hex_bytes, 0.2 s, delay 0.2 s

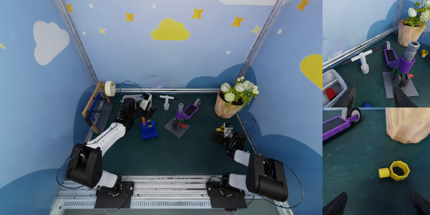R 413 806 459, 0 54 84, 100 2 -1, 90. L -51 616 544, 66 27 70, 73 0 -69, 57. Camera 870, 0 76 65, 100 0 0

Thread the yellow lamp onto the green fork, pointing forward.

7C58D48158237F37F70A6800800800800800800622
